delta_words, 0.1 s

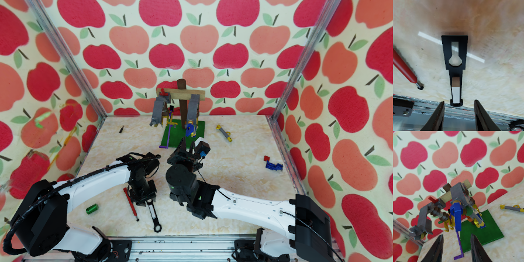R -31 466 340, 9 0 100, 82 57 -8, 35. L -207 736 224, 12 97 -22, 90 -1 44, 39. Camera 798, 0 76 65, 100 0 0

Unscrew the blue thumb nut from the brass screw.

R left 1 tipaway 0 open 1 L left 2 up 1 near 3 tipaway 0 close 1
